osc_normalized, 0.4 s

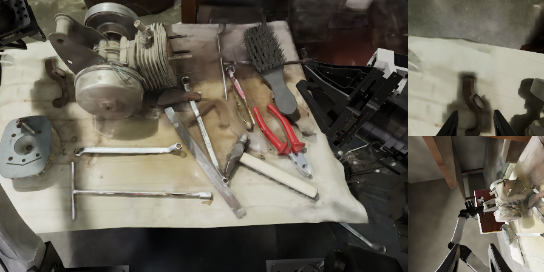R 257 -157 253, 72 70 -5, -6 0 -100, 36. L 494 350 91, 30 -9 -95, 29 -94 18, 43. Camera 22 2 569, 43 -3 -90, -4 -100 2

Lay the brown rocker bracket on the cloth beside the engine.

[-0.005, 0.003, 0.000, 0.000, 0.002, -0.005, 0.24, -0.001, -0.002, 0.004, -0.009, -0.005, 0.001, 0.06]
